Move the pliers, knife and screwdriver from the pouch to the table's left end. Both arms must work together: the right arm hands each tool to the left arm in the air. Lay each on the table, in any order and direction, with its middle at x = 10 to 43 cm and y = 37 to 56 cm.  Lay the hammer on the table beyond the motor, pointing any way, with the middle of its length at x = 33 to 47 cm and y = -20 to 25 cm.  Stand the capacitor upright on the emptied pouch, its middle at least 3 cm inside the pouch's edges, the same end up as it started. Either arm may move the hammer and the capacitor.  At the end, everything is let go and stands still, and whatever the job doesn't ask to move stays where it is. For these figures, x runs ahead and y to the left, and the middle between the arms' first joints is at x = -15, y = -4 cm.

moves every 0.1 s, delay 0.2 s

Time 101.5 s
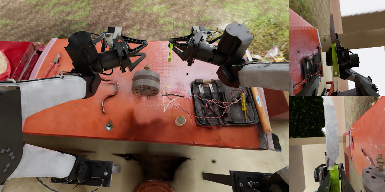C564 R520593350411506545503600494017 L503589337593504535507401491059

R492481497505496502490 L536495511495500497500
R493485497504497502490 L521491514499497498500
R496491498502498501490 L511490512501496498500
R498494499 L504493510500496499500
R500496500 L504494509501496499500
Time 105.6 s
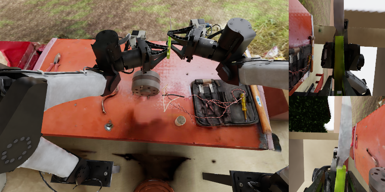C564 R518587349409501541502600503040 L519589336596503529502400505017

R500505500495500501500
R500505500496500501500
R512504495
R524504490
R544505490502506494500 L488501498
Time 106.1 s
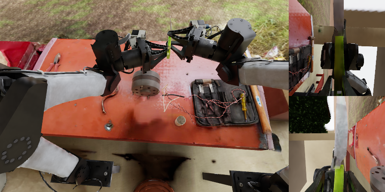C564 R518589348409502541501600498040 L519589336596502529502400503017

R560501493507513488500 L475501495
R564506498512518479500 L455508503504493506490
R562512504516521472500 L441513514508486511490
R561521504517521465500 L434520525512481518490
R564527503516521460500 L433524532515479524490
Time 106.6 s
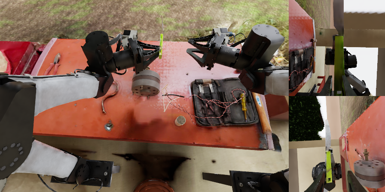C564 R538593345416514553513599494040 L510589337594505534504400502017

R567530496514518456500 L430527533516478529490
R569530491511515454500 L426526534517479533490
R569532482507511452500 L423521531516482537490
R568532477504508451500 L420517529515485539490
R566532469501504451500 L418512524514489541490
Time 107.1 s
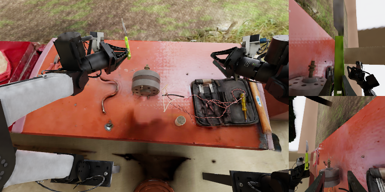C564 R563606340445544571557582493040 L481602347575530559537407501017

R566533464497501451500 L417512520511492542490
R562532459493497452500 L416513513506496543490
R559530456490495454500 L415515508502499543490
R547522464491493462500 L414519501496503542490
R537516472492493470500 L414525496491506541490
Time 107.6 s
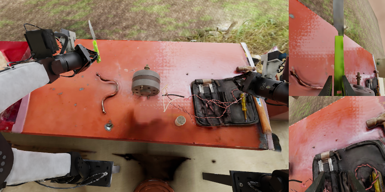C564 R587620323481572567591538485040 L447611352543558569577436506017

R526511481494494478500 L415526488486510539490
R520509484494496483500 L416524483483513537490
R513506490496497488500 L422528479481516533490
R509504495498498492500 L428534476480518528490
R507503498498499495500 L451541482484515519490
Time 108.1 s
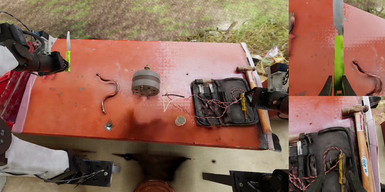C564 R598625312500580560599508490040 L415618346515583553597478507017

R505503498498500497500 L472544490490511512490
R505503499498500497500 L489531496495506506490
R504503499 L497522494495503501490
R503503499 L500519491494501498490
R502503499 L501517493495500497490
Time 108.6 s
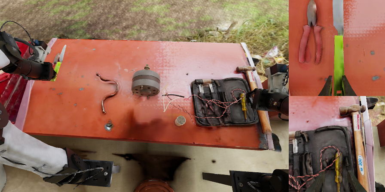C564 R599625312502581559600504491040 L399628342502591542600501494017

R501502500 L501517493495499497490
L501517493495498496490
L501514493496498497490
L501509494497499498490
L501505497
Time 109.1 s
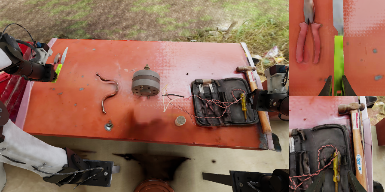C564 R600626311504581558600502491040 L399630341502592539600501492017

L501502499
hold
hold
hold
hold
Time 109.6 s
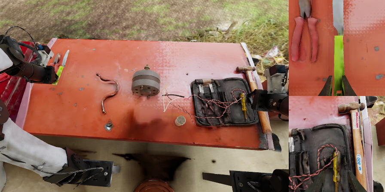C564 R600626311504582558600502491040 L399632340503593537600500493017

hold
R500511506496500501500 L500505500
R501523512492500501500 L500510500
R501531517490500501500 L500516500
R501530520491500501500 L499519501
R501522519494500501500 L499516501
R500516516496500501500 L499513501
R500505512 L499510501
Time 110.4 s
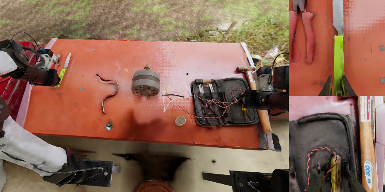C564 R600639314503590544600501490040 L399637339504593537600499493017

R500501508 L499509502
R499501503 L499506502
R499501502 L499503502
R499501502 L499501502
R499501502 L499501502
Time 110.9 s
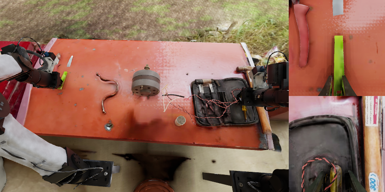C564 R600641317503591542600501490040 L399641339504593537600499493017

R499501502 L499501502
L499501502
hold
hold
hold
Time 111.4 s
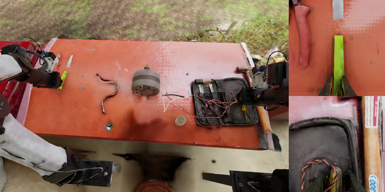C564 R600641318503590543600501490040 L399641340503593537600499493017

hold
R500501499499500500460 L500500500500499499540
R500501499499500500460 L500500500500499499540
R500501498499500500484 L500500500500500500531
R500501498499500500484 L500498500500500500506
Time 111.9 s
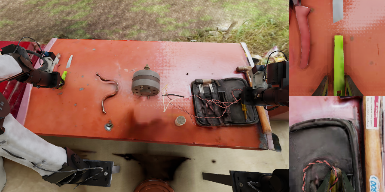C564 R600641318503590543600501491017 L399641340503593537600499493042

R500501498499500500484 L499487501503500502500
R500501498 L499476503506500503500
R501490501504500500490 L497451506512500507500
R501478503508500500490 L495424510519500511500
R499455510516501500490 L508411518527498506500
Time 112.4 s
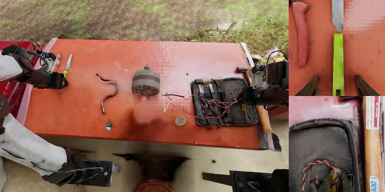C564 R600641318503590543600501491017 L399641339503593537600499493060

R496434517524501501490 L523413522530496500500
R481432532528502511490 L551439524528496484500
R466438544528503520490 L573460525525497471500
R448448551523502531490 L588473520520500461500
R437453551518500538490 L592474514516501456500
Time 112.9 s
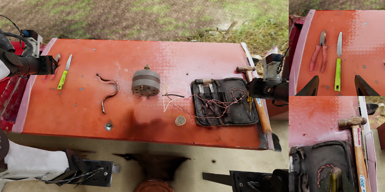C564 R599625325502578563599507488017 L404614348497574568600504500060

R430460546513497542490 L592469509512504454500
R427461540510495544490 L593466504509506453500
R423459533506492546490 L593466497503510452500
R422458527503490546490 L593468490499513452500
R420458519500487545490 L590468483495516454500
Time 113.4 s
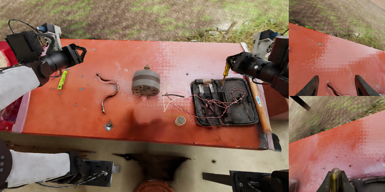C564 R576611346471555579586551496017 L437607355531550581589455493060

R419459512497484544490 L589469478491519455500
R419461503493480543490 L586470472487521458500
R420462497491478541490 L584473468483524460500
R423465489488475538490 L580479462478527464500
R426468483486474535490 L577484459474529467500
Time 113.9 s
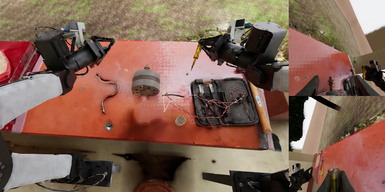C564 R547599355436528572546588507017 L471596352568522570549416479060

R439474480487476528490 L574488459473529473500
R451478480488479521490 L573490460472529478500
R466482483491484515490 L566492473478522485500
R475482486494487511490 L559489487485515490500
R483484489497491507490 L549485500493508494500
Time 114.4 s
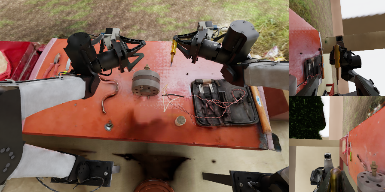C564 R523592352414508550509600501017 L501591339592506538509401494060

R488485492500494505490 L542483508499503496500
R491485493502496503490 L527484508502500497500
R492486495503496502490 L515485507503498498500
R492487495504496502490 L508485505503498498500
R493487495504497502490 L508485504504499498500
